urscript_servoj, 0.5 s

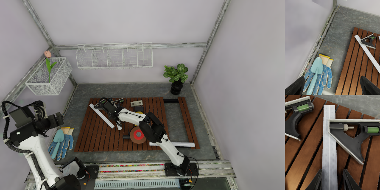R joints 55 137 111 -28 22 25, 395 143 48, 62 22 -76, 37 -93 2, 37. L joints 39 54 68 -62 14 14, 217 426 270, 66 23 -72, 34 -94 0, 94. Camera -123 -64 883, 63 -2 -77, -3 -100 0
servoj([0.9610, 2.3851, 1.9371, -0.4943, 0.3878, 0.4407]) # right
rq_move(153) # right
servoj([0.6853, 0.9347, 1.1955, -1.0870, 0.2457, 0.2406]) # left
rq_move(0) # left

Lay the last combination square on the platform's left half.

servoj([0.9584, 1.9688, 1.7263, -0.6820, 0.3235, 0.3526]) # right
rq_move(151) # right
